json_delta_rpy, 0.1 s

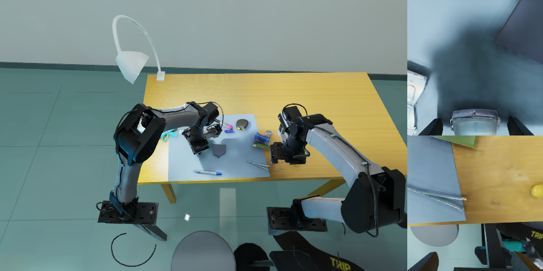R 189 -254 104, -1 1 -100, 1 -100 -1, 69. L 281 75 15, -1 2 -100, -87 -49 0, 65. Camera -160 31 873, 50 1 -86, 4 -100 1

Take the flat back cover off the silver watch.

{"right": {"grip": 0.76}, "left": {"position": {"x": -0.2, "y": -0.3, "z": 3.6}, "grip": 0.70}}
